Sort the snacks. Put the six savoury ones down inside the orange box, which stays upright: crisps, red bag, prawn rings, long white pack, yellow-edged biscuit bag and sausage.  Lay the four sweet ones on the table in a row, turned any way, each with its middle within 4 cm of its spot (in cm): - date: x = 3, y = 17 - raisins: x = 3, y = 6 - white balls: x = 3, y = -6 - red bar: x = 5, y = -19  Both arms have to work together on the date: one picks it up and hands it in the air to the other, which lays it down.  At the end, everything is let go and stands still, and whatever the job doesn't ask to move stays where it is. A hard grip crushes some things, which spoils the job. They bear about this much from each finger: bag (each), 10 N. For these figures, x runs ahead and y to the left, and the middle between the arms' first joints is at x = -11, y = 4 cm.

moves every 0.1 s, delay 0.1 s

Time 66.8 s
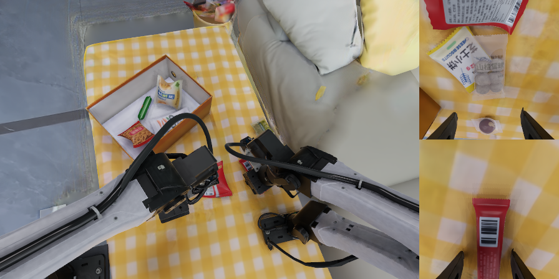C569 R548651275494599510586500552053 L487639260498600501532502405069

hold
L497509499506502503500
L493519497511504506500
L493526495509504506500
L495526497505502503500
L499522503
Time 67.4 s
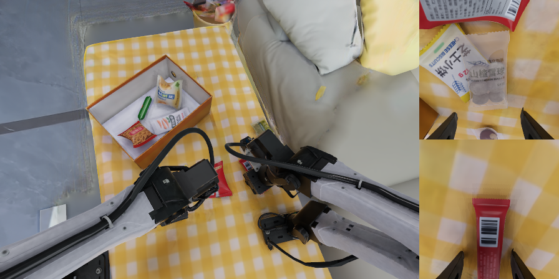C569 R548651275494599510586500552053 L487646260496599510527511404069

L498522502501499500500
L497514500
L496506499
L498502499500499501495
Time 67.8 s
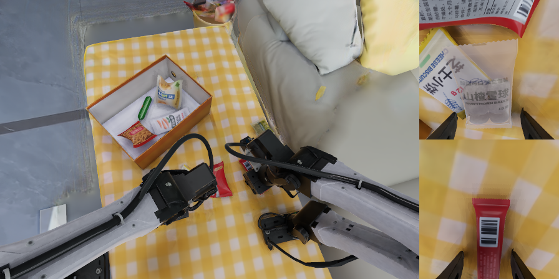C569 R548651275494599510586500552053 L487651260496599511527511404069

L498502500500499501495
L498502500500499501493
L498501500500499500493
L499501500500499500493
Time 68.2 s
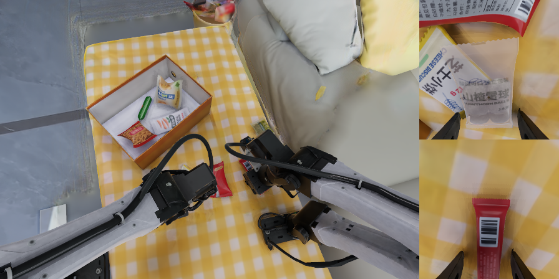C569 R548652275494599510586500552053 L487652260495599511527512405059

L499501499500499500493
L500500500500500500493
L500500500500500500493
L500500500500500500495
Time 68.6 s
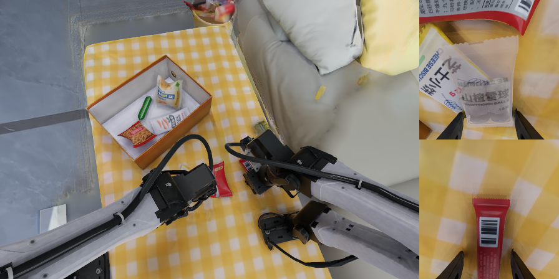C569 R548652275494599510586500552053 L486652260495599511527512405055

L500500500500500500495
L500490500500500500506
L500480500
L501470501
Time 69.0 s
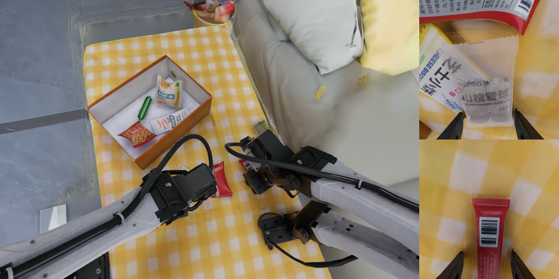C569 R548652275494599510586500552053 L485651259493599509527511404055

L506462504502500497500
L511466507504500494500
L511473507504500494500
L508481505503500495500
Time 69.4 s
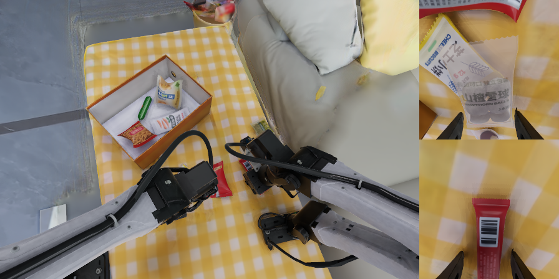C569 R548652275494599510586500552053 L485646259492599509527511404055

L507484504503500496500
L507484504503500496500
L506484504503500496500
L506486505502500496500
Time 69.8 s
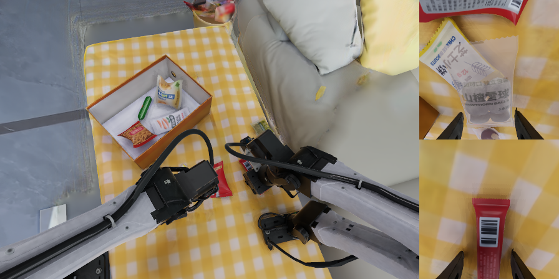C569 R548652275494599510586500552053 L486644260493599510527511404055

L504490503502500497500
L502496501
hold
hold
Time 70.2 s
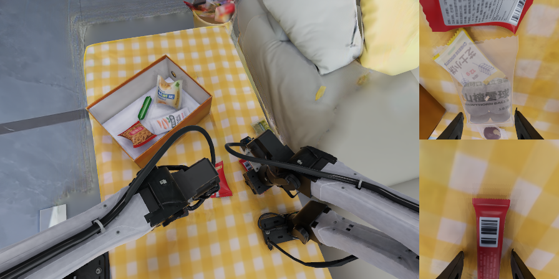C569 R548652275494599510586500552053 L487642260496599511527512405055

hold
hold
R498484504502500501500 L490497498499501501500
R495468507503501502500 L481493497
R490448508505505503500 L460492495499503501500
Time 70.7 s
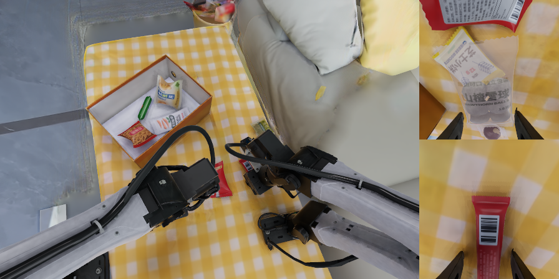C569 R550650273497600507586499552053 L486640260496599512528512405055

R484434511508509504500 L440497493498504502500
R476441504510515503510 L428501491498504503500
R469451499512520502510 L428504490498505502500
R461466492513526501514 L440505492498504501500
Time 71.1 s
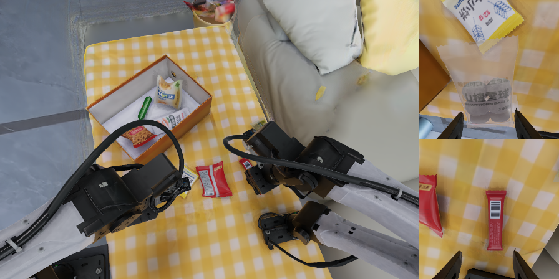C569 R543633272496599513588498547062 L464637259496599513530513405055

R456475491514530501510 L451506493498503501500
R449485488515532500516 L472507493497504502500
R445490487517533500512 L486509492496504502500
R451497490516529500513 L495510493495504502500
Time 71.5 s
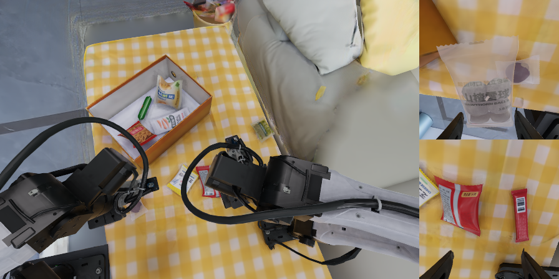C569 R526629265505597523595489529083 L453635259497599515530515406055

R460503494515524500508 L496510493495503502500
R477508504511516502500 L496510493496502501500
R487513510507509503500 L496509493496502501500
R494506511505504503500 L497508494496501501500
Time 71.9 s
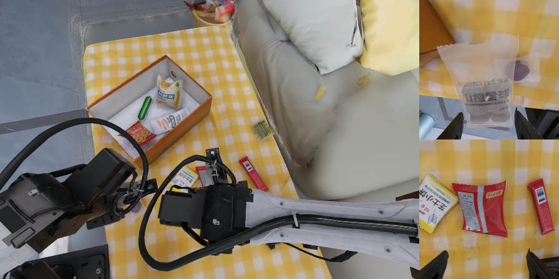C569 R515634262509595531599487511091 L452637258495599513528514405055

R502504508504502499500 L500505497
R503500507504502499500 L501504498
R502499507504502499500 L500503498
R502499507503502499500 L500502499
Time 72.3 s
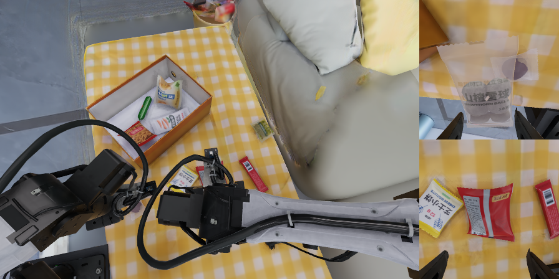C569 R515635263509595531599487511091 L452637257496599511527512405055

R502499507503501499500
R502499506
R501499504
R501500502
